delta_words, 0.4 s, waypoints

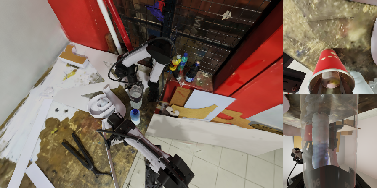R -31 757 344, 21 40 -89, 97 1 24, 67. L -77 806 127, -6 100 6, -43 -8 90, 28. Camera 895, 0 90 44, 100 0 0

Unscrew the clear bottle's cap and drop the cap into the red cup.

R right 6 down 5 away 1 tipaway 1 ccw 1 tipright 1 open 25 L down 5 away 1 tipright 1 open 15
